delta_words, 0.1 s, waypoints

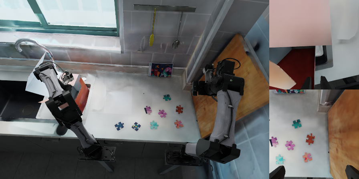R 356 663 429, 1 89 46, 100 2 -5, 92. L -376 806 471, 16 99 6, 97 -15 -19, 16. Camera 967, 2 84 54, 100 -2 0

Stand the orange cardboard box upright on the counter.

R right 0 L down 20 tipaway 0 open 1
